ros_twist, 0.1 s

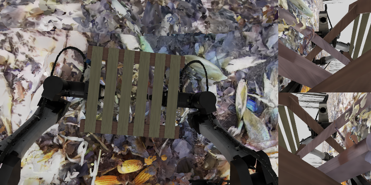R 395 -105 174, 8 100 0, 8 0 -100, 77. L 410 32 177, -10 -100 0, -9 1 100, 75. Camera 356 -3 823, 9 -9 -99, 0 -100 9

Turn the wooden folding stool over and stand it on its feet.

right_twist: {linear: {x: 0.003, y: 0.000, z: -0.052}, angular: {x: -0.07, y: 0.10, z: -0.02}}
right_gripper: {position: 0.070}
left_twist: {linear: {x: -0.002, y: -0.002, z: -0.052}, angular: {x: 0.05, y: 0.12, z: 0.00}}
left_gripper: {position: 0.070}
